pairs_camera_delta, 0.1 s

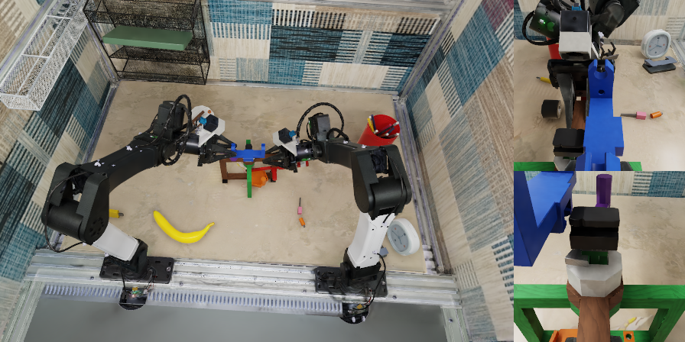R 30 -41 965, -97 14 19, -3 -87 49, 18. L -70 -59 876, 96 14 24, 1 85 -52, 22. Camera 946, 2 -49 -87

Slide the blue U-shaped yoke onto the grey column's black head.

R: position x=+0 y=+0 z=+0 rotation rx=+0.1 ry=+0.0 rz=+0.0 grip=-18 | L: position x=+0 y=-2 z=+2 rotation rx=+0.6 ry=-0.6 rz=-0.2 grip=-22
